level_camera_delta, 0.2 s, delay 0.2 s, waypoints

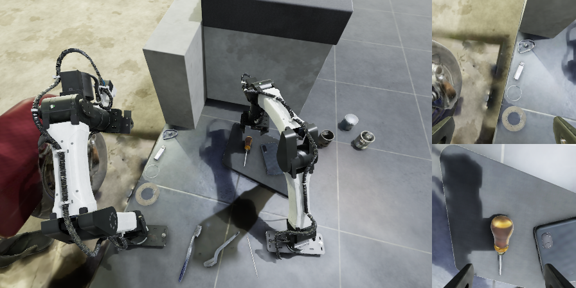R 149 792 548, 0 100 1, 99 0 -15, 66. L -318 578 432, 2 86 50, 100 0 -4, 94. Camera 906, -1 85 52, 100 1 0

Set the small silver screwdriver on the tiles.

R493509498499502500499 L500500500
